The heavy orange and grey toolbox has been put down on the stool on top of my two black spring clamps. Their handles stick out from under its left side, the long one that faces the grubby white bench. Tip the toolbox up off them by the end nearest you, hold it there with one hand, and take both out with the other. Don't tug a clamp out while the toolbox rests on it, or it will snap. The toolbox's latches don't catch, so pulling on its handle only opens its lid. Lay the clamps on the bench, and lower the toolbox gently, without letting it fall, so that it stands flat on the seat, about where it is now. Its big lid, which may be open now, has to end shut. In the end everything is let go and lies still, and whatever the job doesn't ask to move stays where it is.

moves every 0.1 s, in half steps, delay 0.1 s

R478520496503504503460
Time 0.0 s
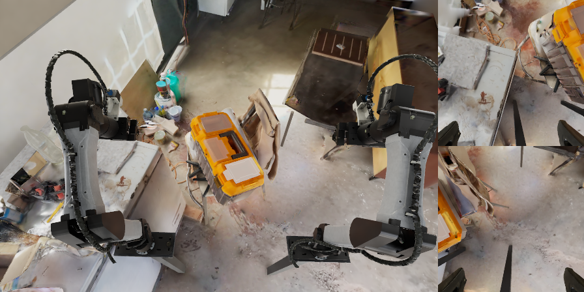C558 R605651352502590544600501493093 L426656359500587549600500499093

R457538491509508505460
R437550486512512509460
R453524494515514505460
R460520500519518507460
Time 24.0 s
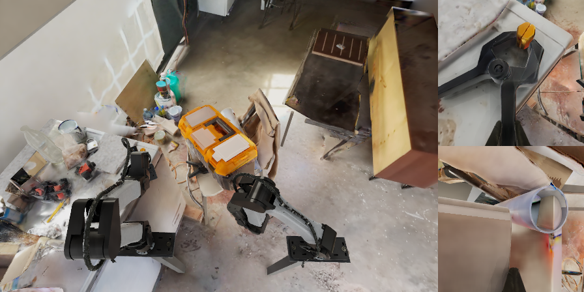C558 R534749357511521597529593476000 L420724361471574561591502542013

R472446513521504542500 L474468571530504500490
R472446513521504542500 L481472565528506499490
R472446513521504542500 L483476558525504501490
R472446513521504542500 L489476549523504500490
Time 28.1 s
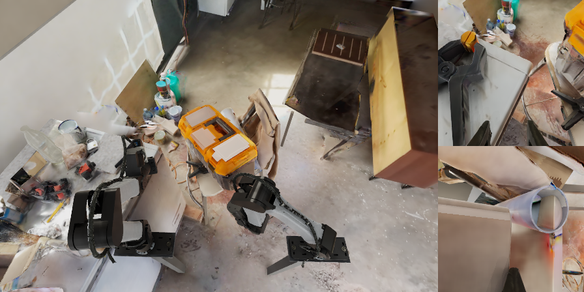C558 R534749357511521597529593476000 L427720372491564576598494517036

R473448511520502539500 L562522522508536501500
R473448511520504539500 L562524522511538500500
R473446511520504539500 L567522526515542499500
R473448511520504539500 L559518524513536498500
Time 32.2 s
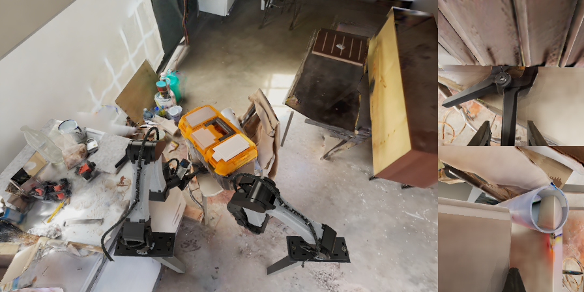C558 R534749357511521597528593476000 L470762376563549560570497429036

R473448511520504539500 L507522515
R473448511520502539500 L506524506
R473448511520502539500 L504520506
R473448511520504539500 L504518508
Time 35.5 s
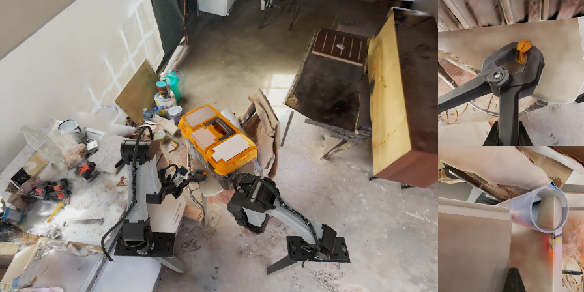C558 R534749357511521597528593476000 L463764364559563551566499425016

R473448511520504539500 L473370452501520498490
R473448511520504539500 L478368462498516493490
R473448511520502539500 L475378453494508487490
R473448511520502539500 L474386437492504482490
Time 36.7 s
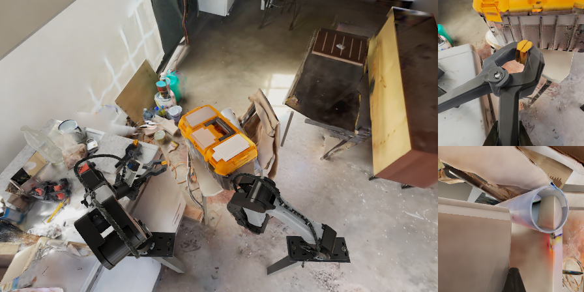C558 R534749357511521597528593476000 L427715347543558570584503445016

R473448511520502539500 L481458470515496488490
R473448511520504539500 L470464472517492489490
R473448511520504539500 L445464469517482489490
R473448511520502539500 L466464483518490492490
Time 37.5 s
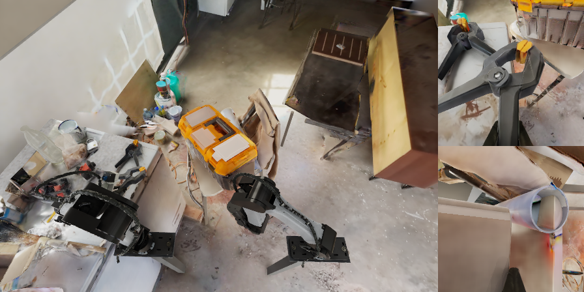C558 R534749357511521597528593476000 L410714336531556577593499464016

R473448511520502539500 L446510497518486496490
R473448511520504539500 L458510504520488499490
R473448511520504539500 L462508510518490502490
R473448511520504539500 L470504513519490505490
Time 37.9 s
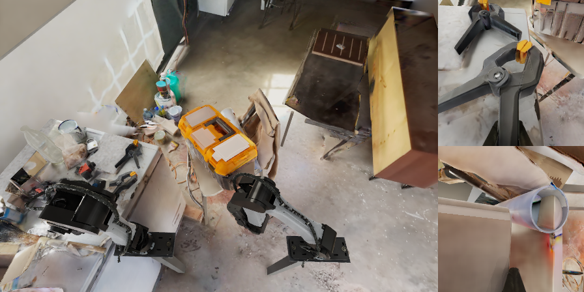C558 R534749357511521597528593476000 L401721334526555580596496472016

R473448511520502539500 L478502513518492502490
R473448511520502539500 L485500512518492498490
R473448511520504539500 L496494511517494493490
R473448511520504539500 L502492511515494493490
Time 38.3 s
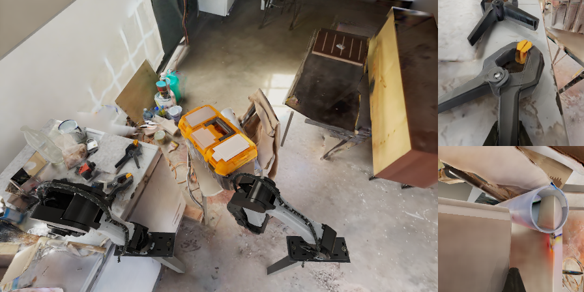C558 R534749357511521597528593476000 L397725334521554581597500474016

R473448511520504539500 L505496508513494494490
R473448511520502539500 L506500506511494493490
R473448511520504539500 L506504506511496493490
R473448511520502539500 L505508504508496495490
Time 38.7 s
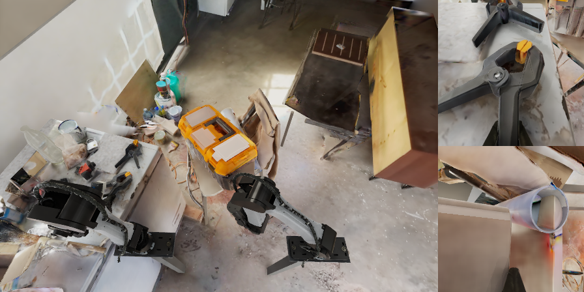C558 R534749357511521597528593476000 L396726335520551584597500477016

R473448511520504539500 L506506500505496493490
R473448511520504539500 L510504497502498494490
R473448511520502539500 L510504495
R473448511520502539500 L510504495
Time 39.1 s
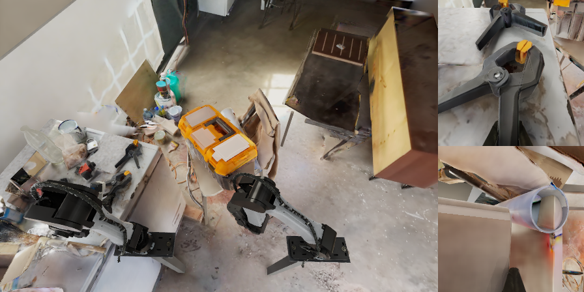C558 R534749357511521597528593476000 L395726336520548586597501477016

R473448511520502539500 L510504495
R473448511520504539500 L511504493
R473448511520504539500 L511504493
R473448511520502539500 L510504495
R473448511520502539500 L510504497
R473448511520504539500 L510504497
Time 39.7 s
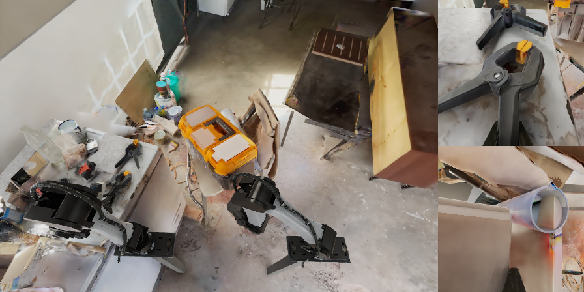C558 R534749357511521597528593476000 L395726336519547586598500478016

R473448511520502539500 L510504497
R473448511520504539500 L510504497
R473448511520504539500 L510504497
R473448511520502539500 L509502499
R473448511520502539500 L507502498
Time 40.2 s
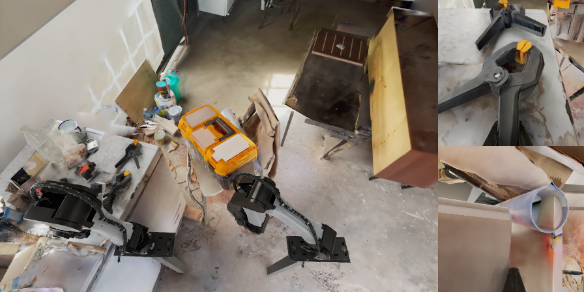C558 R534749357511521597528593476000 L396726336519547586598500478016

R473448511520504539500 L504502499
R473448511520504539500 L504502499
R471452511520502539500 L504502499499500497521
R469456508520502539500 L504502499499500497521
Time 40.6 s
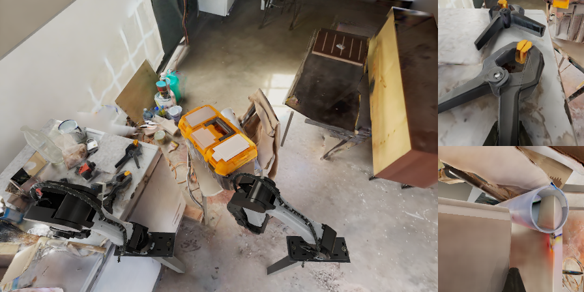C558 R534749357511521597528593476000 L396726336519547586598500478017

R466462505522504540500 L504498501499500497517
R464470500522504540500 L488486509507498505500
R461482496522504540500 L484472503507498505500
R458494491522504540500 L482458496506498506500
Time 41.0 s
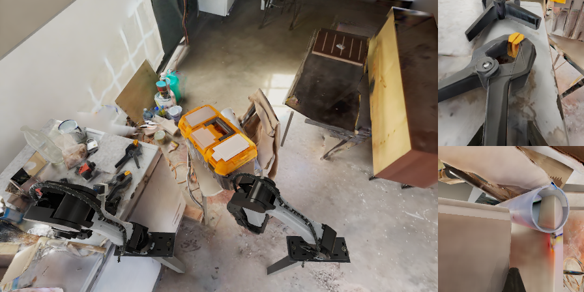C558 R534749357512521597528593477000 L398728334522550584597495478036

R458506487521504537500 L481432487508500507500
R463512484519504535500 L476412478507500509500
R467512486519506535500 L480402472507502509500
R471512487520508533500 L492398469506504506500
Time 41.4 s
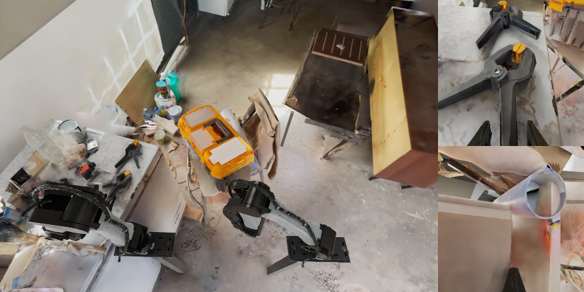C558 R529753354509519598526594479000 L395720332520549585598496480036

R473510486520508533500 L501408473504504501500
R475512487520510533500 L506416477
R479510488518510532500 L506434483502502501500
R483510489519512530500 L505444487
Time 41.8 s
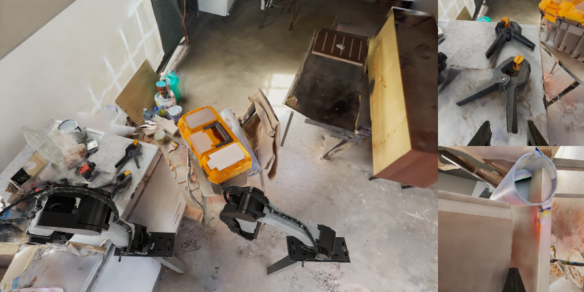C558 R525759352507518598525595481000 L394708327520549585598496479036

R489512490518512528500 L500460494
R495514492516512525500 L496472499504500506500
R499516491515512524500 L494480500504498508500
R503518492515512523500 L489482500503498510500
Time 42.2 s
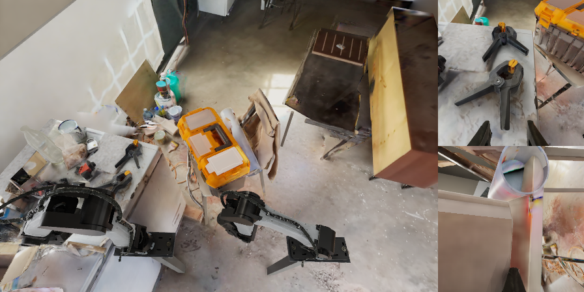C558 R522765351506517598523596482000 L396704326522549584598493479036

R504518495515512523500 L489484500503498510500
R506518496515512523500 L489484500503498510500
R506514496515512523500 L489486500504498508500
R506512496516512525500 L491488501504498506500
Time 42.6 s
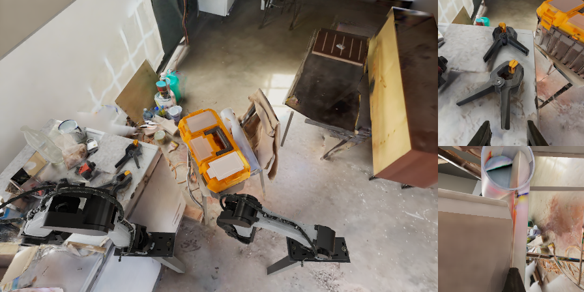C558 R522771351506517598523596482000 L395703326520550584598495479036

R505510498516512525500 L493492502
R505508498516512525500 L497494503
R506508496513510522500 L497496503
R504514495510506519500 L497496503
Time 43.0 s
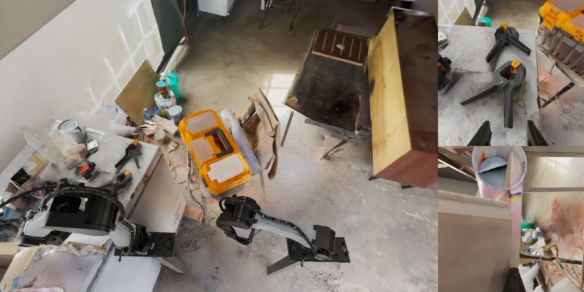C558 R522774351509514599520597485000 L395703326519550584598497479036

R502520494508504518500 L497496503
R502524494507502515500
R503532492504500512500
R503538492501496509500
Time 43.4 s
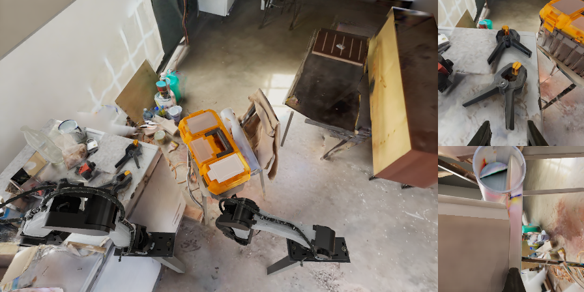C558 R522774351512510599515598488000 L394702326519549585598498480036

R503546492500494506500
R503554492498492506500
R503562491496490501500
R506570489492488497500
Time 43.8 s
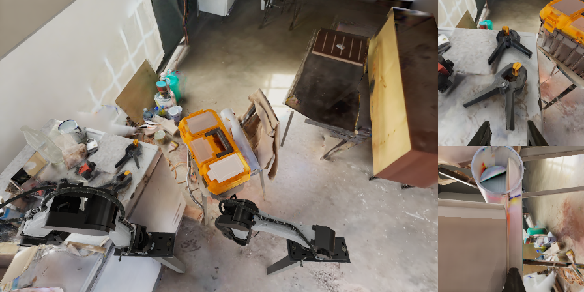C558 R521775352515507599508599492000 L394702326519549585598498480036

R511576483490486492500
R514584478489482490500
R523588459485478484500
R533592444484474479500
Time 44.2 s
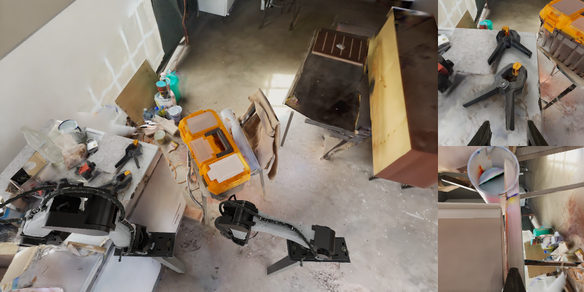C558 R521775352517505598500600495000 L394702326519549585598498480036

R547592430484472475500
R556594420484472469500
R565594426483476464500
R565586443486482467500
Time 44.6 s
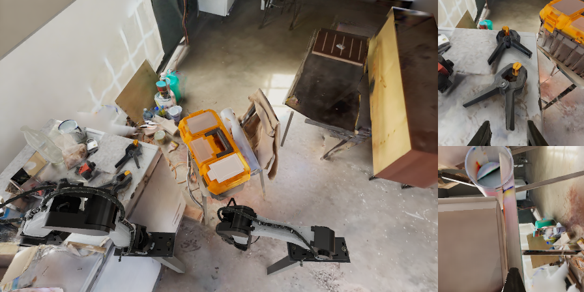C558 R520776346510505599496600495000 L394702326519549585598498480036

R565580451490488464500
R565578455492490463500
R568578454493492459500
R569578457494492457500
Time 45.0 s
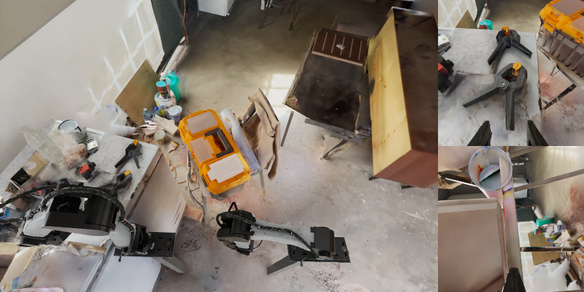C558 R521777341509504599495600497000 L394702326519549585598498480036

R566574460493492459500
R562570463495492460500
R562568463495492460500
R562570469493490459500
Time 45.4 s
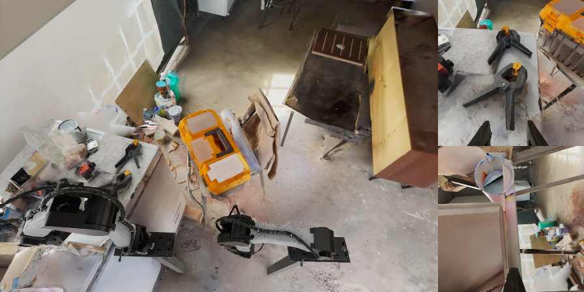C558 R523777338511501599496600499000 L394702326519549585598498480036

R562566476493490459500
R561564479493492461500
R560562481492492463500
R557560483493492468500
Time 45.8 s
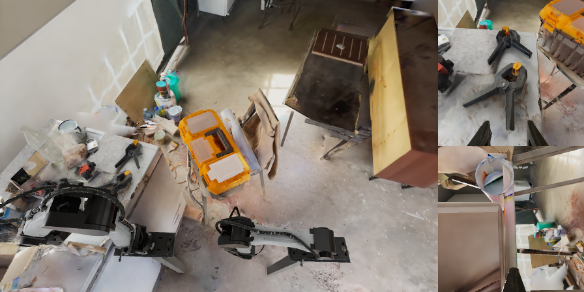C558 R523778337511501599499600500000 L394702326519549585598498480036

R557562483493492468500
R553558483493492468500
R545550487494492470500
R532538493494494475500
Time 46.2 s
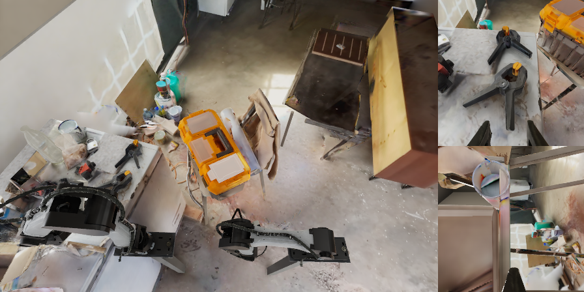C558 R527781335510501600503600499000 L394702326519549585598498480036

R520528497495496479500
R506516500495496485500
R497510501495496490500
R497506501496496494500
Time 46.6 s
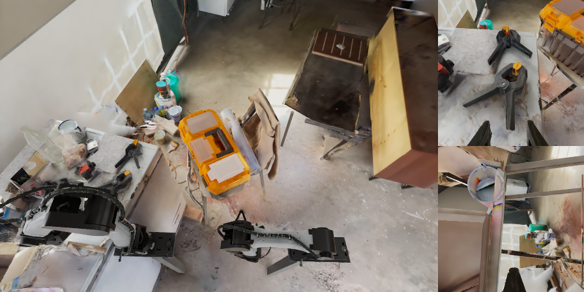C558 R531785334509501600512599498000 L394702326519549585598498480036

R496502501
R493498502
R493494502
R491492501
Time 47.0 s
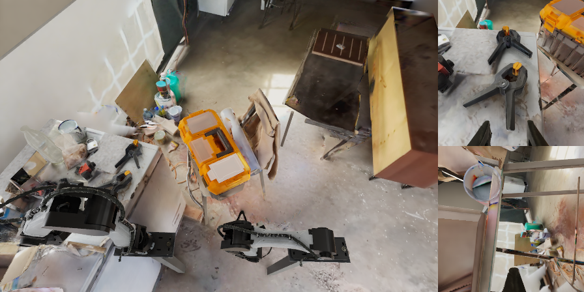C558 R531786334507503600515599496000 L394702326519549585598498480036

R491492501
R493492502
R497496501
hold
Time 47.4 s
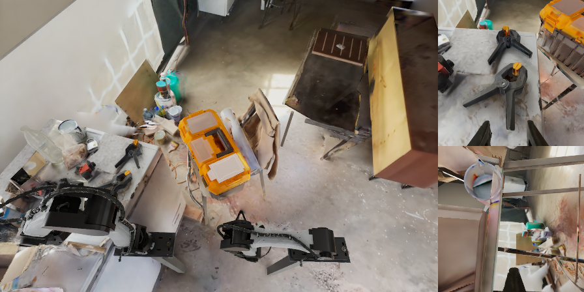C558 R530786334507503600513599496000 L394702326519549585598498480036

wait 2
R502500501501502498536
R502500501503502499536
R502500501501500498523
hold
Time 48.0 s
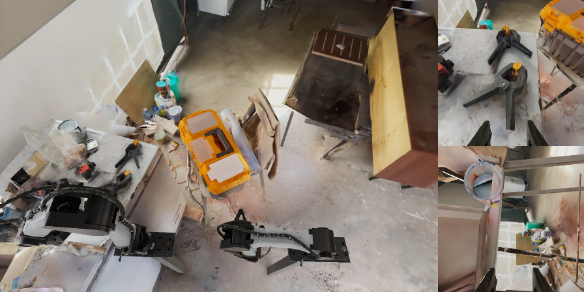C558 R530785334507503600513599496036 L394702326519549585598498480036

hold
R504504499
R507504498
R509506499
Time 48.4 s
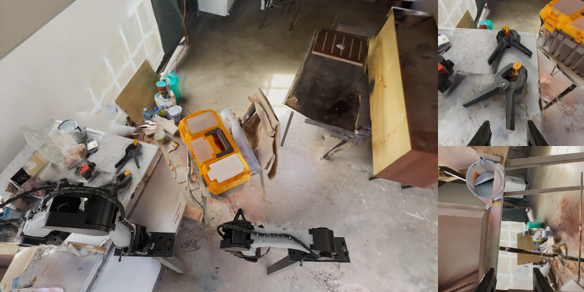C558 R529785334507503600512599496036 L394702326519549585598498480036

R509506499
R507504498
hold
hold
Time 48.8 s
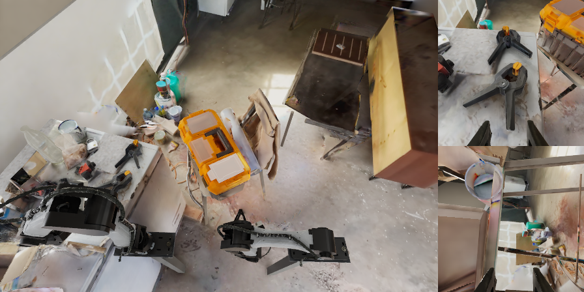C558 R530785334507503600514599496036 L394702326519549585598498480036

hold
hold
hold
hold
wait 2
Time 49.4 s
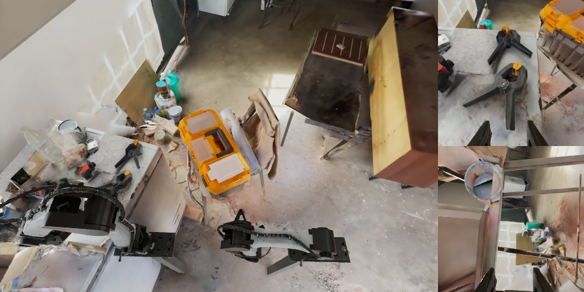C558 R530786334507503600514599496036 L394702326519549585598498480036

hold
hold
hold
hold
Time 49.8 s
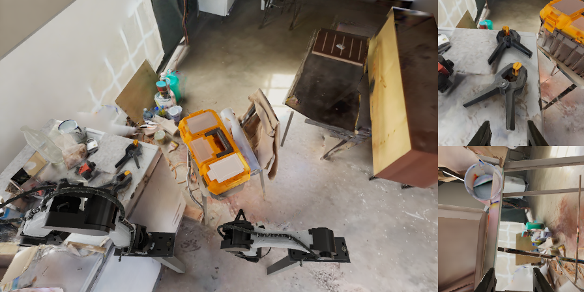C558 R530786334507503600514599496036 L394702326519549585598498480036

hold
hold
hold
hold
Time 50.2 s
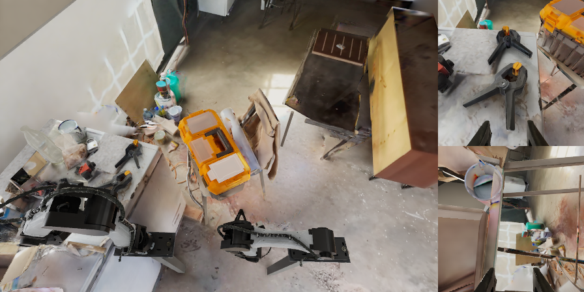C558 R530786334507503600514599496036 L394702326519549585598498480036

done
